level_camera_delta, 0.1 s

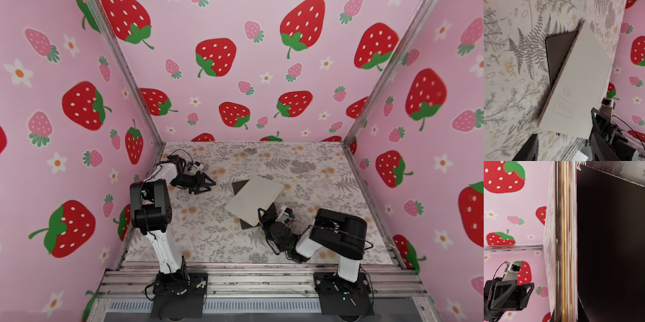R 79 827 382, -42 27 87, 21 96 -20, 9. L -150 777 485, 82 56 11, 56 -83 7, 47. Camera 887, -1 77 63, 100 1 0

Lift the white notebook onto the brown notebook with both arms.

R500503498501499496491 L493482510508496499501
